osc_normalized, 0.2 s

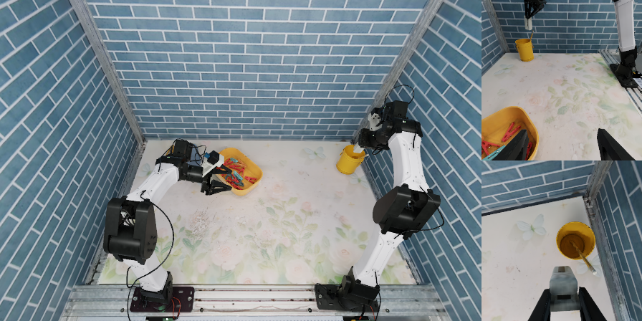R 494 -433 251, 58 -8 -81, -18 -98 -3, 29. L 330 97 225, -1 -96 -26, -100 0 3, 69. Camera -132 66 881, 64 -2 -77, 0 -100 2

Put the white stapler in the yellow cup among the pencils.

[0.011, -0.029, 0.003, -0.006, 0.008, -0.033, 1.00, 0.000, 0.000, 0.000, 0.000, 0.000, 0.000, -0.52]
